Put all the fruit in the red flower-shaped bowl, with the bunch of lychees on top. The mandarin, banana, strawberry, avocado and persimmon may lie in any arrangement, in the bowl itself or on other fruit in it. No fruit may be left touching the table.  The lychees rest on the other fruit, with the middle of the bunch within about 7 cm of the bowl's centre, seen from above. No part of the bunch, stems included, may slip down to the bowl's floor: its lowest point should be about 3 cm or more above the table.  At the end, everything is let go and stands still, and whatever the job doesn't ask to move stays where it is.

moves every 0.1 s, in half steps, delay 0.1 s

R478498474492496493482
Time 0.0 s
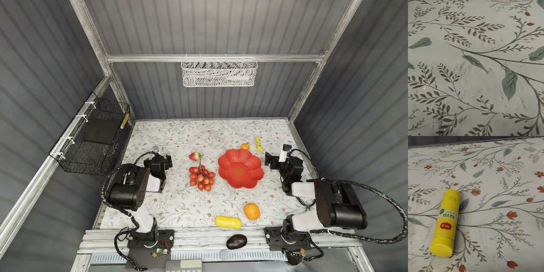C550 R597696380497532595600508501096 L431707380469540586595510530096

R457498446486492486482
R424494402471482466490
R406500371457474452500
R400520349437464437500
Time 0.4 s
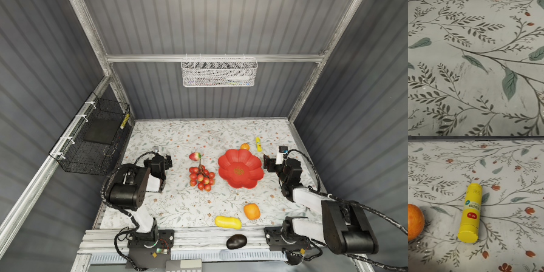C550 R587690372491534594600501509079 L431707380469540586595510530096

R412544336419460423500
R422554332411452416500
R431554320410442409500
R442546316415432413500
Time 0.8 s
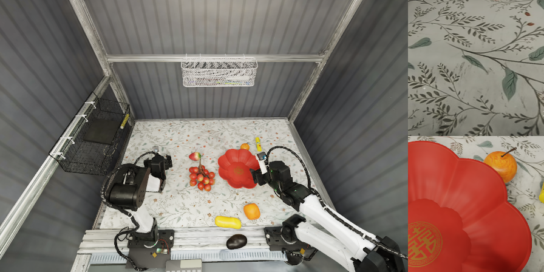C550 R561687347477566572585478548079 L431707380469540586595510530096

R449536319421426420500
R447522323427424435500
R440510324433422449500
R434500330441428465500
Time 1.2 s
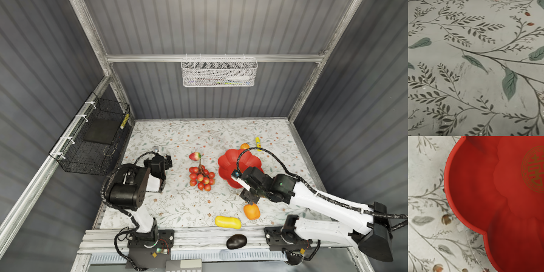C550 R547691325481591538552477582079 L431707380469540586595510530096

R429496337445434475500
R444494367457450484500
R458492396468466489500
R485494437480482492500
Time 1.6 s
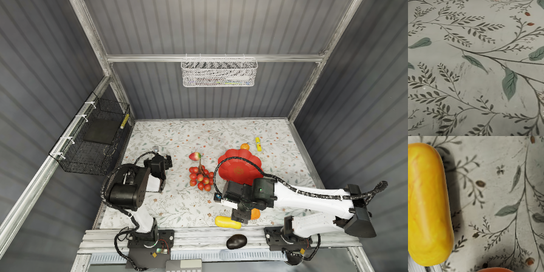C550 R532691301484598508517495598079 L431707380469540586595510530096

R500494463487492495500
R509494482492498494500
R510494487493500495500
R509494489495500496500
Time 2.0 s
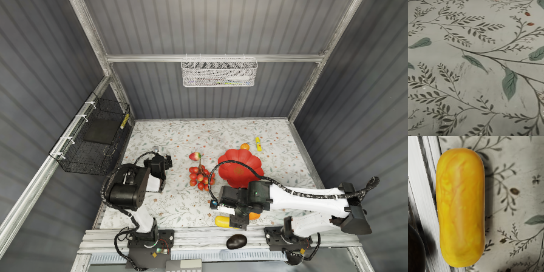C550 R531691298485599503513499599079 L431707380469540586595510530096

R508492490
R506494492
R504496495
R503498497
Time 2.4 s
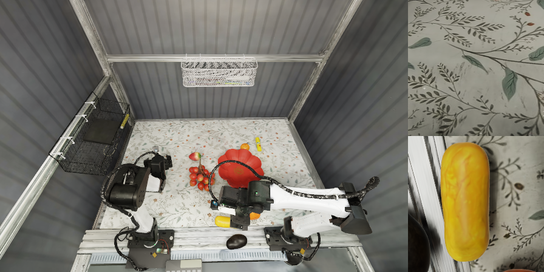C550 R532690297486599502513500599079 L431707380469540586595510530096

hold
hold
hold
hold
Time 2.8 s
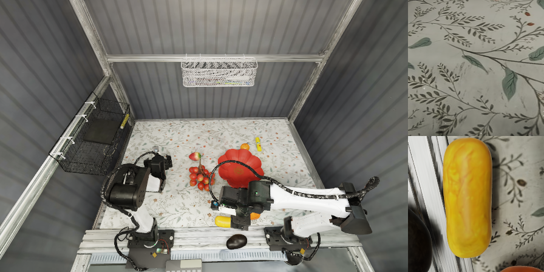C550 R532690296487599501513500599079 L431707380469540586595510530096

R491530496
R486562492
R480604492
R477632493
R470624499
R464608503503500510500
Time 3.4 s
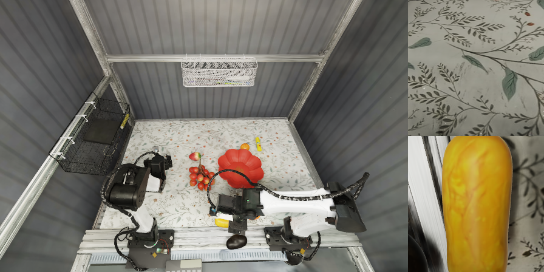C550 R533708294493600500513501599079 L431707380469540586595510530096

R463576506503500514500
R467558506504500512500
R476534505503500510500
R485522505501500507500
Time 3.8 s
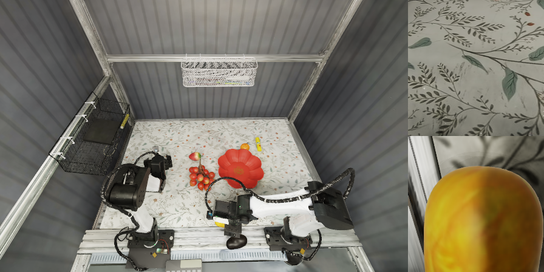C550 R529717294489599500513501599079 L431707380469540586595510530096

R497514503
R504514502
R508514501
R510514502
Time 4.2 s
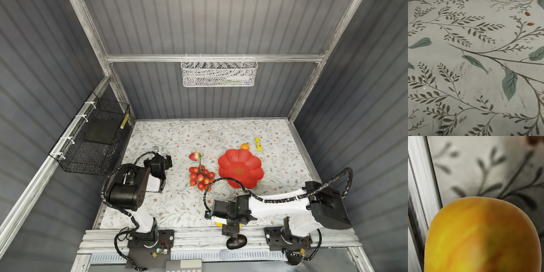C550 R527718295486599501513501599079 L431707380469540586595510530096

R508510501501500498460
R504506502501500498460
R501504503500500500460
R501502503500500500476
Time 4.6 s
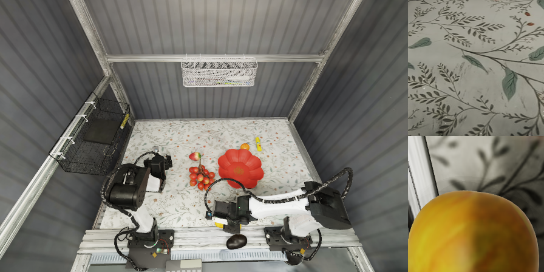C550 R528719294487599501513501599036 L431707380469540586595510530096

R502502501500500500482
R502500501501500498482
R502500501501500498482
R502468501
R502436501
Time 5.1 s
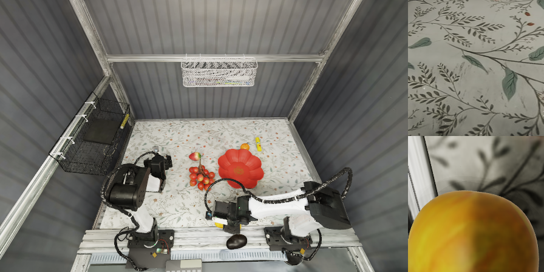C550 R528719294487599501513501599036 L431707380469540586595510530096

R499378502502504501490
R497332503503506503490
R517342553501512503490
R544378598500516496490
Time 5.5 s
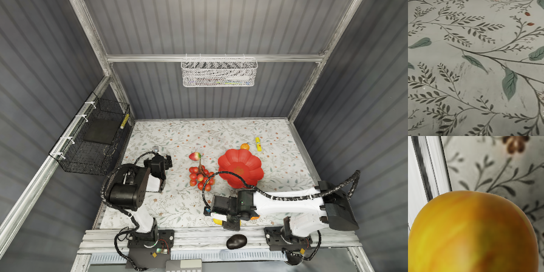C550 R523698296480598502514501599036 L431707380469540586595510530096

R571432642497520486490
R572458651497516486490
R558472647497508490490
R548478647496506494490
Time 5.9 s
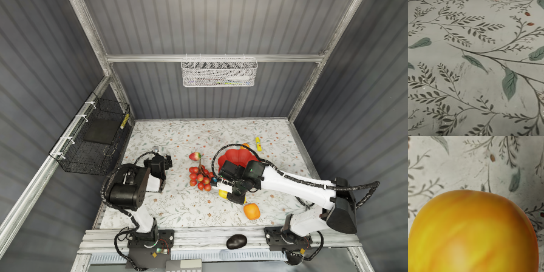C550 R533690324486599505533500594036 L431707380469540586595510530096

R542482651496504498490
R538482654497504501490
R534484648499502502490
R531486640499500502490
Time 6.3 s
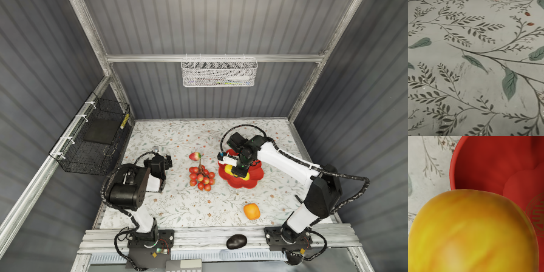C550 R540689348488599506541500591036 L431707380469540586595510530096

R522488609497498501490
R517490579
R508490533496494500490
R502490505495492502490
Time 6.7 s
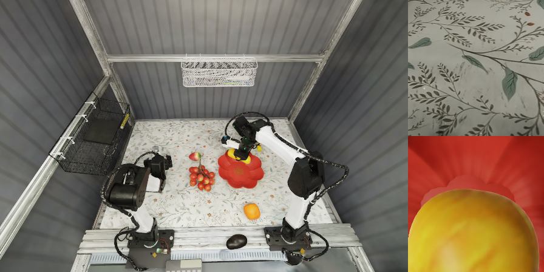C550 R545688368488599507545499590036 L431707380469540586595510530096

R497490490495494502490
R497490490
R496490494
R495490496
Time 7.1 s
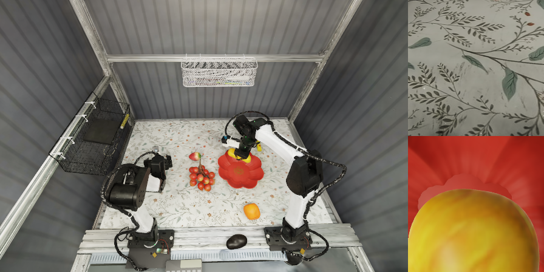C550 R545688368488599505543500591036 L431707380469540586595510530096

R497492497
R499496497
hold
hold
